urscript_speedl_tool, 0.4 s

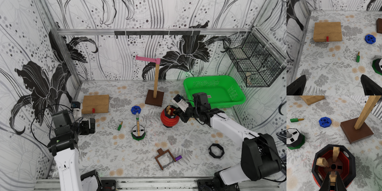R 184 765 500, -61 65 46, 60 0 80, 10. L -292 678 387, 0 67 74, 100 0 0, 91. Camera 919, 0 78 63, 100 0 0

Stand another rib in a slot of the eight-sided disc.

speedl(in_tool([0.004, 0.034, 0.001, 0.28, -0.01, -0.25]), a=5) # right
rq_move(255) # right
speedl(in_tool([0.000, 0.000, 0.000, 0.00, 0.00, 0.00]), a=5) # left
rq_move(2) # left
